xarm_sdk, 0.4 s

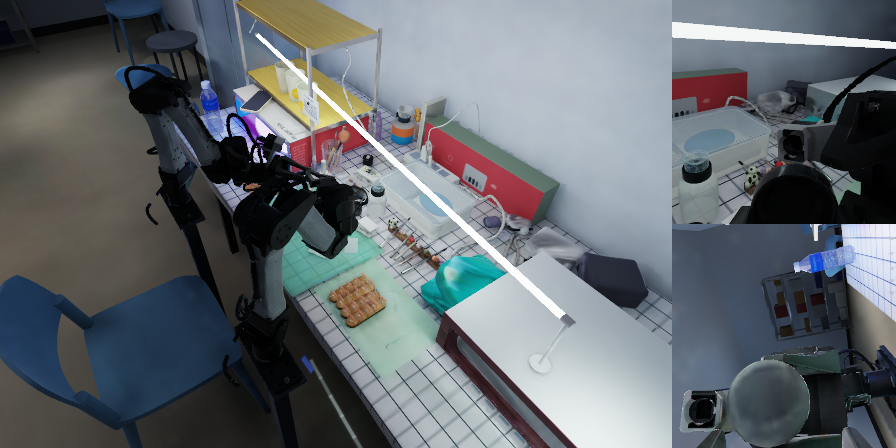R 276 -42 216, 2 100 4, -22 4 -97, 55. L 279 -10 218, 72 -69 8, -69 -72 10, 38. Camera -133 -806 907, 39 60 -70, 84 -55 -1
right.set_servo_cartesian([275.7, -42.2, 215.7, -87.8, 13.0, -0.8])
right.set_gripper_position(500)
left.set_servo_cartesian([278.6, -9.9, 218.3, 49.4, -82.6, 86.8])
left.set_gripper_position(346)

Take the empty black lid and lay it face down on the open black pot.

right.set_servo_cartesian([287.3, -30.3, 220.9, -87.8, 12.0, -2.4])
right.set_gripper_position(502)
left.set_gripper_position(298)
